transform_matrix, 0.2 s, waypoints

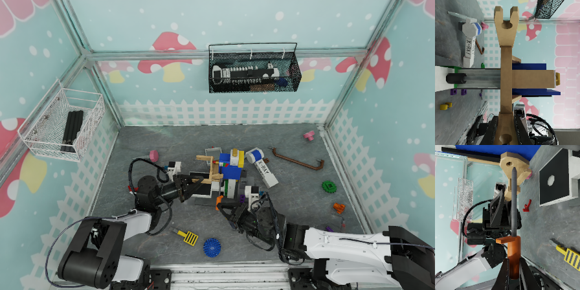R 179 30 206, 56 80 -22, -3 -24 -97, 13. L 286 105 193, 41 -91 -2, -1 -2 100, 20. Camera -121 48 892, 63 -1 -77, -1 -100 0
right matrix: 0.826 -0.031 0.563 0.179 -0.553 -0.244 0.797 0.030 0.113 -0.969 -0.219 0.206; gripper: 0.013
left matrix: 0.914 -0.011 0.406 0.286 0.405 -0.024 -0.914 0.105 0.020 1.000 -0.018 0.193; gripper: 0.020

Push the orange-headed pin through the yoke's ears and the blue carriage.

right matrix: 0.826 -0.027 0.563 0.179 -0.553 -0.234 0.799 0.032 0.111 -0.972 -0.208 0.211; gripper: 0.000
left matrix: 0.914 -0.009 0.405 0.286 0.405 -0.022 -0.914 0.105 0.018 1.000 -0.016 0.193; gripper: 0.000
